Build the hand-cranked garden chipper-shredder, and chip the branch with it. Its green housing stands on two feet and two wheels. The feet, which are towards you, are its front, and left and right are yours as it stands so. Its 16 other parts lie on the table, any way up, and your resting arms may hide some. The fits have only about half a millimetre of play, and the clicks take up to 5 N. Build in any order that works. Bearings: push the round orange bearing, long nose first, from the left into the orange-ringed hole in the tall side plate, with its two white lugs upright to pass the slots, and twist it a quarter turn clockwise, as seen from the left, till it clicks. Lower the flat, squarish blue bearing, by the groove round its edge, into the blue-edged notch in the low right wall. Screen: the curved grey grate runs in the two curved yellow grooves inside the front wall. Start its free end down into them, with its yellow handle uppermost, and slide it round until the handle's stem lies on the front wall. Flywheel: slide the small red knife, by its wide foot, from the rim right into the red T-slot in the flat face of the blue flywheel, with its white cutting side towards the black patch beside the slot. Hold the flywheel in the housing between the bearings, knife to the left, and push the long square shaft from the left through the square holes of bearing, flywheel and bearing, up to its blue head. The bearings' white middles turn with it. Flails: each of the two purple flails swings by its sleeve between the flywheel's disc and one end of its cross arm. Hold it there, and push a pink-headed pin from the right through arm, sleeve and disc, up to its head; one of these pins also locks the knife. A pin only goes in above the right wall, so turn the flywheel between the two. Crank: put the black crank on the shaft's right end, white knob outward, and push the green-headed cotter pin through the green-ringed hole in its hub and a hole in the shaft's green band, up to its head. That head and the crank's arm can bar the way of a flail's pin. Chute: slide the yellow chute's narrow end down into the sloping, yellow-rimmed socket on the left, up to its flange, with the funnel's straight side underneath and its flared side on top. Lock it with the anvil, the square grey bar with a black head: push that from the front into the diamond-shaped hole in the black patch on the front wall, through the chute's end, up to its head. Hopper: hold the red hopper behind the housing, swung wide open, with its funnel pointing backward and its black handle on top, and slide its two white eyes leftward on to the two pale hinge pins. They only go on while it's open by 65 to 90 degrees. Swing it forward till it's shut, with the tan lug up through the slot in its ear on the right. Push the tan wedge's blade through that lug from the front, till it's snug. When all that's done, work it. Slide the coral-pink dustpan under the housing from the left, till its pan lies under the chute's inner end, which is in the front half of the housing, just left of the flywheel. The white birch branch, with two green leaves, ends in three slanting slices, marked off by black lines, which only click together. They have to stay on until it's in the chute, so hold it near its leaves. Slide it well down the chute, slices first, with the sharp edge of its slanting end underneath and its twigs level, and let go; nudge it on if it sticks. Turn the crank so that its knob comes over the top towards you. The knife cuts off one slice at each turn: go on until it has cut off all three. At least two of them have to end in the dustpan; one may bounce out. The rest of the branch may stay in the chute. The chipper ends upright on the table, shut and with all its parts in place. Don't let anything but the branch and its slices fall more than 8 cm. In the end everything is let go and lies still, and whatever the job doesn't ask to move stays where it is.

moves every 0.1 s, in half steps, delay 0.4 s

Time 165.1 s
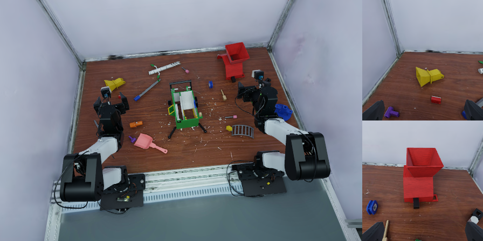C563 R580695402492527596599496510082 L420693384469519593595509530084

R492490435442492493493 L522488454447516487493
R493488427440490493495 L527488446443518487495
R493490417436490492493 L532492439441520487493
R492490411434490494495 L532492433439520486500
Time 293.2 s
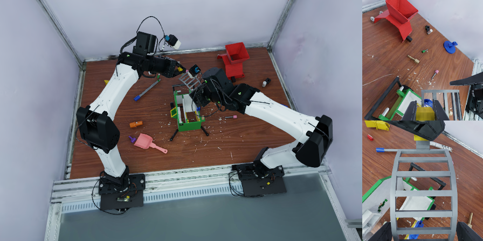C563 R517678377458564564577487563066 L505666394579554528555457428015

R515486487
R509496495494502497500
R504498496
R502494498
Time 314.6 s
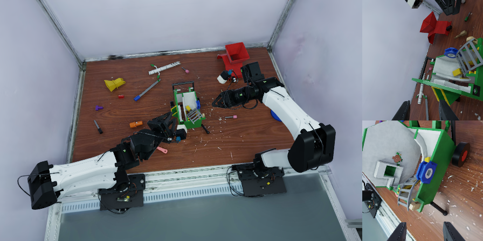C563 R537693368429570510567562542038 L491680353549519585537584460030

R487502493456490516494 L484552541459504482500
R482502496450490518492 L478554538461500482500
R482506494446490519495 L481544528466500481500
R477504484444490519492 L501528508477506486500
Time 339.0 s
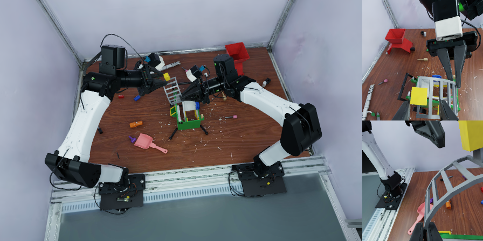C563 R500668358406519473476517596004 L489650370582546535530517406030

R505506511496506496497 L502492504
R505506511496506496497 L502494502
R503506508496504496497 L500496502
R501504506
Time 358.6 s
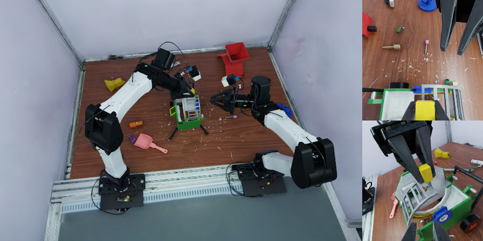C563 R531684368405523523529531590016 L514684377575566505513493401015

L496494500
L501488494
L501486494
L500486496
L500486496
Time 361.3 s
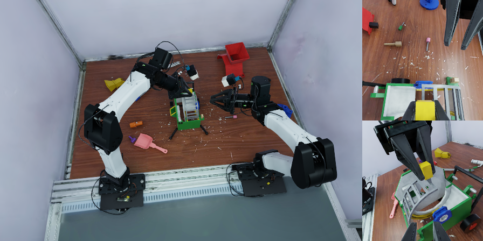C563 R531684368405523523529531590016 L512684377574567505514492401015

L504498504
L504498504
L504498504
L502498504
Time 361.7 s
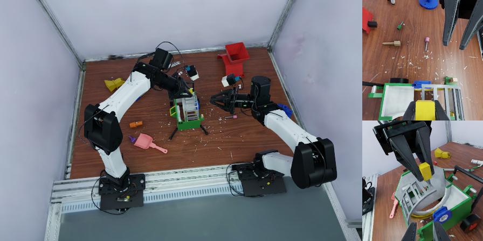C563 R531684368405523523529531590016 L512684377574567505514491401015

L502498504
hold
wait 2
L500500502500502500490
L500498502
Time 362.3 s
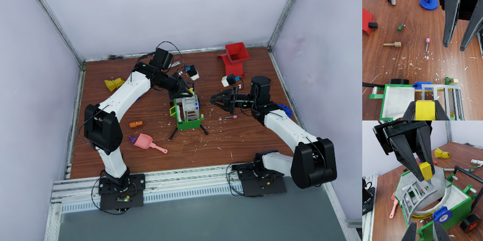C563 R531684368405523523529531590016 L513684377574567505514492401015

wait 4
L500504500
L500506500
L500508500
L500506500
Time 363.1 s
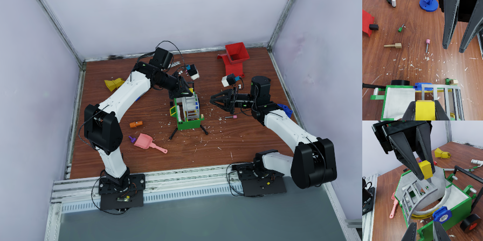C563 R531684368405523523529531590016 L513683377575566505514492401015

L500506500
L502502500
hold
L498504504
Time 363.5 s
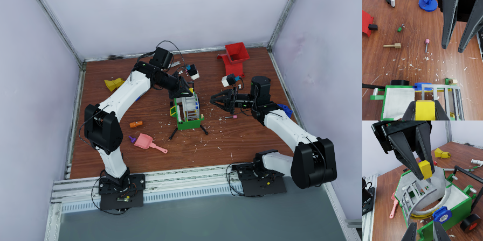C563 R531684368405523523529531590016 L513683377575566504513492401015

L495504508
L495502506
L498500504
L498498504
L498496504
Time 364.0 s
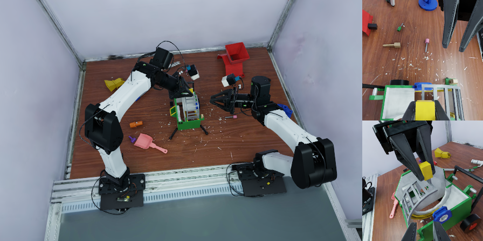C563 R531684368405523523529531590016 L513684377574567504513491401015

L498496504
L498496502
L496498502
hold
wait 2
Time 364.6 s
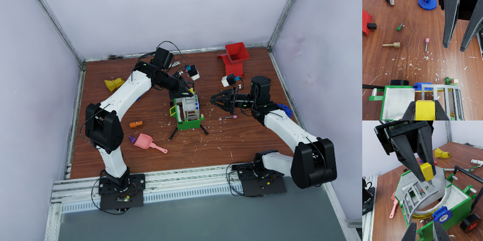C563 R531684368405523523529531590016 L513684377574567504513492401015

hold
hold
L502502496
L505502494
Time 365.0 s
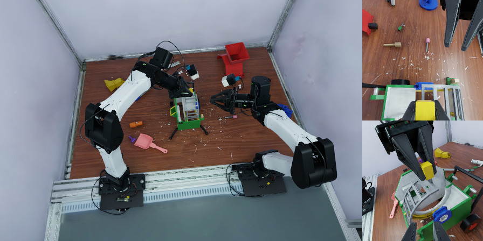C563 R531684368405523523529531590016 L513684378574567504513491401015

L505504494
L505506494
L502506496
L502508496
L502508496
L504510496
L504508496
L504508496
L502508496
L502508496
L502508496
L502508496
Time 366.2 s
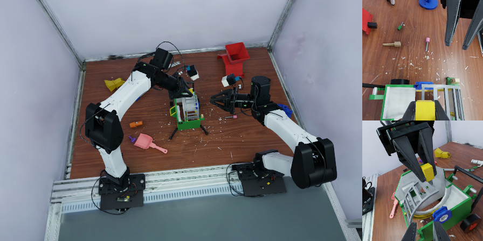C563 R531684368405523523529531590016 L513685378574567504513491401015

L502508496
L502506496
L502506496
L502504496
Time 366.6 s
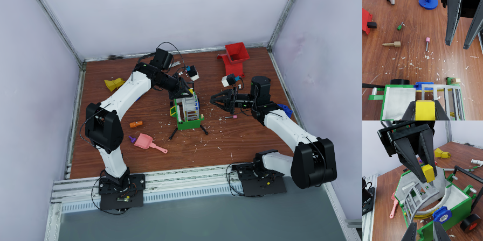C563 R531684368405523523529531590016 L513686378575566504513491401015

L502504496
L502502496
hold
hold
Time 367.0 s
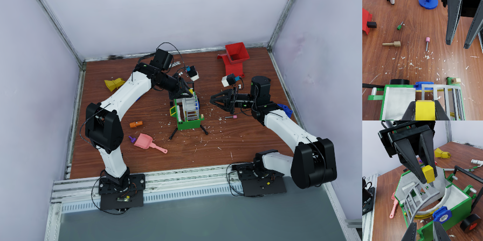C563 R531684368405523523529531590016 L513686378575566504513491401015

L500494498
L500494498
L500494498
L500494498
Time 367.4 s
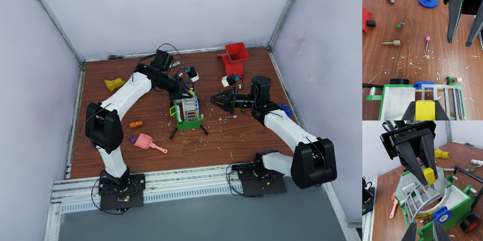C563 R531684368405523523529531590016 L513687378575567504513491401015

hold
hold
hold
hold
L500498500506500503490
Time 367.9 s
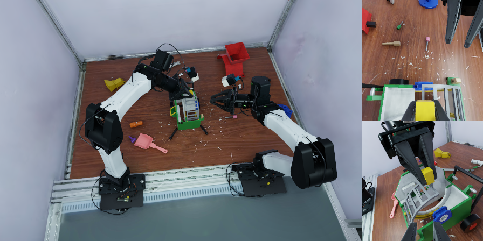C563 R531684368405523523529531590016 L513687377575566504513492401015

L500494496514500503490
L502492498522498504490
L502488502528498503490
L502490500532498503490
L504494498536496503490
L505498492538498505490
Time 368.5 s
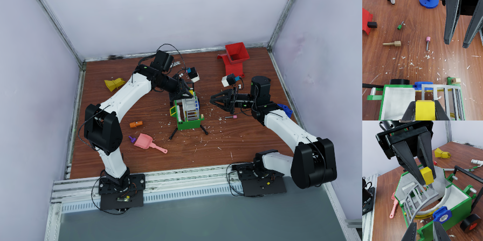C563 R531684368405523523529531590016 L513686376574567507513496401015

L505500490538498505490
L505502494528500505490
L502508498522500504490
L502510498518500504490
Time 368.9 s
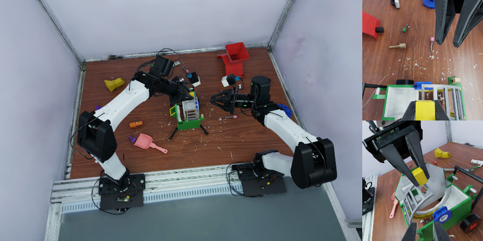C563 R531684368405523523529531590016 L513685373573566518514511402015

L502512496518500504490
L503506492518500504490
L503506492518500504490
L503510490518502504490
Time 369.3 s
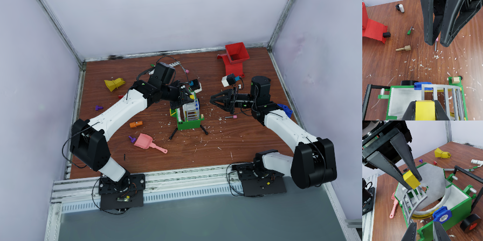C563 R531684368405523523529531590016 L514685371572565525514522403015

L503512494512502503490
L502512498508502503490
L502514502
L502514504
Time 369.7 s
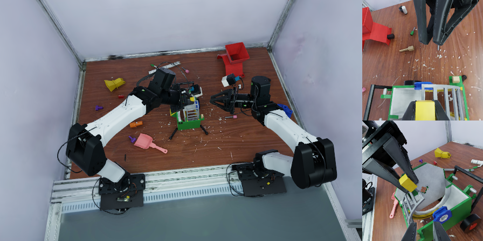C563 R531684368405523523529531590016 L514685369571563531514531406015

L502514504
L502514504
L502514504
L502510504
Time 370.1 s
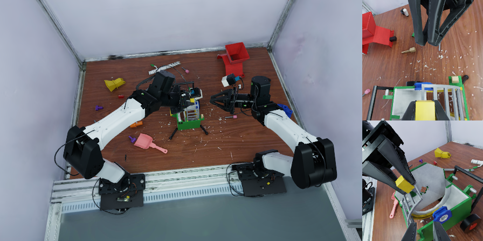C563 R531684368405523523529531590016 L514685368571562533513535407015

L502508504
L502508504
L502506504
hold
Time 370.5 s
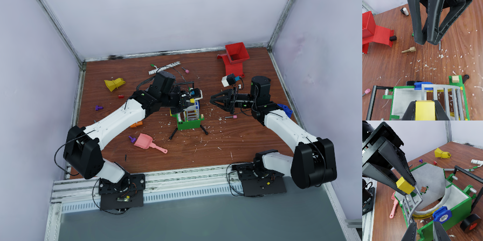C563 R531684368405523523529531590016 L514685368571562534513536407015

hold
hold
hold
L500498500500500500514
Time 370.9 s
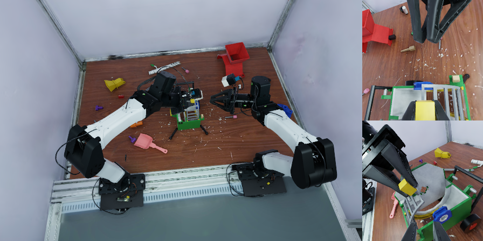C563 R531684368405523523529531590016 L514687368570563533512535407015

L500498500500500500507
L500498500500500500505
hold
L500496502
L500496502
L500496502
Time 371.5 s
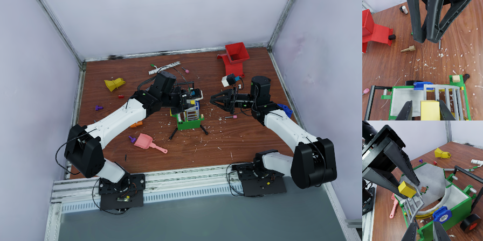C563 R531684368405523523529531590016 L514687368570563533512535407022

L500496500512498501500
L502496498524496500500
L502496496540494502500
L501486492550492501500
L501476490556492499500
L501474492558492497500
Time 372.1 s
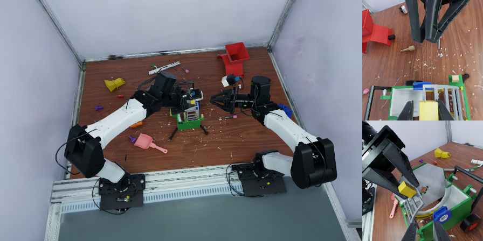C563 R531684368405523523529531590016 L514687368570563534512536408022

L499480492556492497500
L499484492555492497500
L499482494555492495500
L501480494555492495500
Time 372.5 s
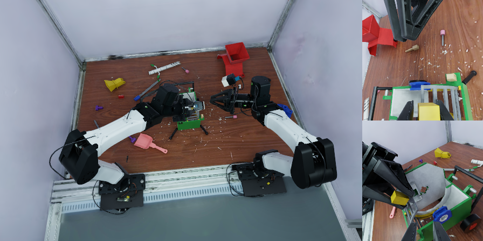C563 R531684368405523523529531590016 L515691364568558545510553416022

L500478496555492493500
L500476496555492491500
L498474496557492491500
L498474498557492489500
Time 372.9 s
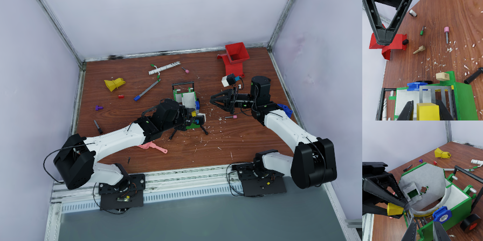C563 R531684368405523523529531590016 L516695359567547557507573432022

L500482498555492491500
L498492498551492493500
L496500498545494494500
L494498499541494494500
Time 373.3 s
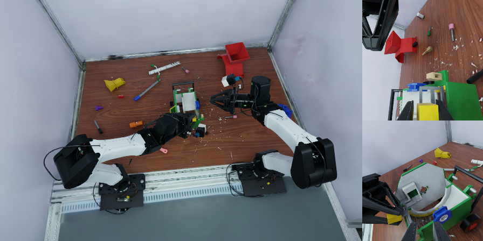C563 R531684368405523523529531590016 L516697356567533566506587451022

L494490501535494493500
L496486502529496493500
L496482502523496492500
L494488499519496494500
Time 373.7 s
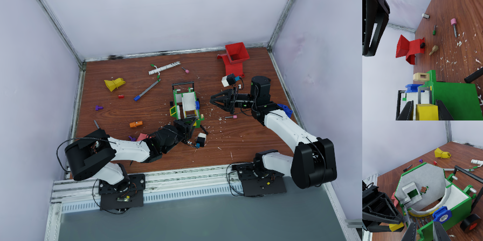C563 R531684368405523523529531590016 L517704355566523572502595468022

L494496497514498495500
L492500497512498497500
L492496497510498497500
L492498497510498497500
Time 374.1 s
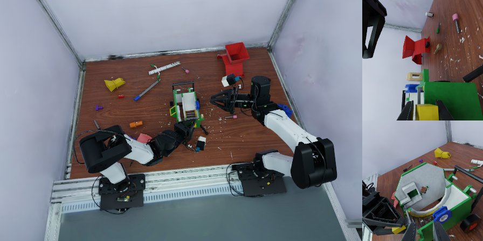C563 R531684368405523523529531590016 L517706355566516574502597478022

L492504497510496499500
L492504497508496499500
L492504497
L492504497
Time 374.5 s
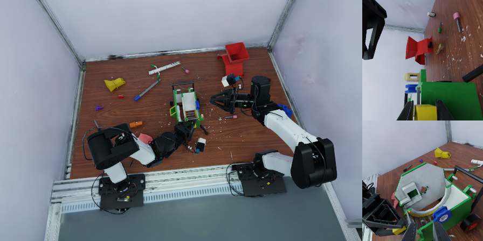C563 R531684368405523523529531590016 L517707355566512574502598482022

L492504495
L492504495
L492504497
L492504497
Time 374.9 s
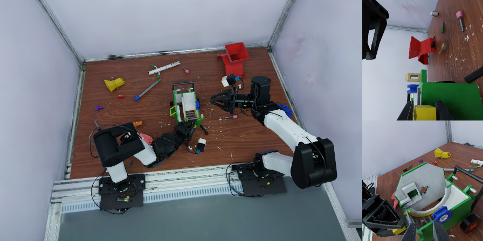C563 R531684368405523523529531590016 L517707355566509575502599486022

L494504499
L496504500
L498504500
L498504500
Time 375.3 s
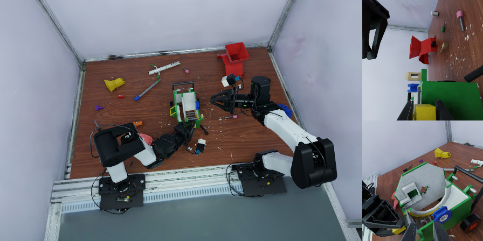C563 R531684368405523523529531590016 L516707355565509575503599486022

L500504500
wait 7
L500504500500500502508
L500504500500502500508
L500502500500502500505
L500496500
L500496500
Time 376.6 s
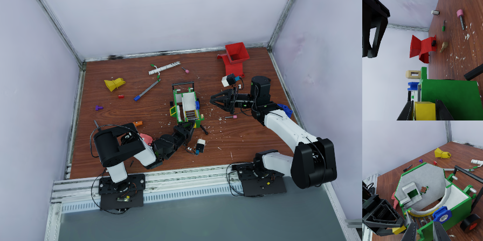C563 R531684368405523523529531590016 L516707355565509576503599486025

hold
L500496498
L500496498
L502496498
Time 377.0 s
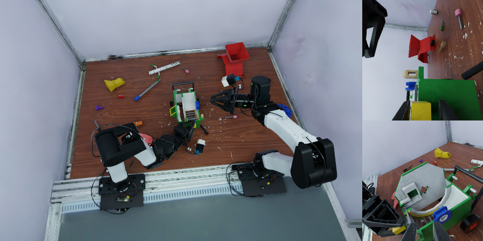C563 R531684368405523523529531590016 L516708354565509575502599486029

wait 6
L486496483
L471494467
L463494461498498500500
L469494465496496500500
L474490480490490499500
L471494487484484501500
L465500489478482504500
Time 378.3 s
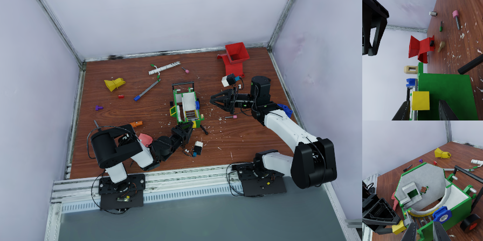C563 R531684368405523523529531590016 L513708350567510573501599486029

L459512490473482510500
L450522495469480513500
L448528499467480515500
L446528501466480517500
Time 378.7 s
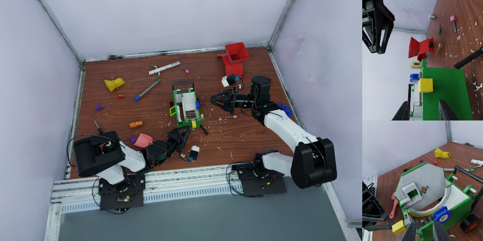C563 R531684368405523523529531590016 L510703345567512574503598481029

L445522503466480517500
L437516508464478517505
L429512512462478517505
L418514517458478516500
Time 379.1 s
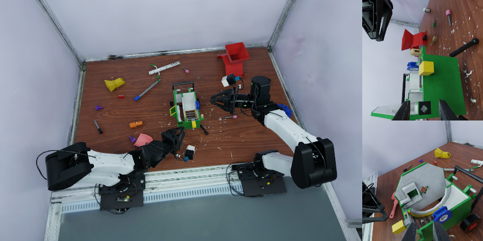C563 R531684368405523523529531590016 L504704344563522575502595470029

L412516516454480518500
L437518506463488515500
L439516505463492515500
L435514506461492512500
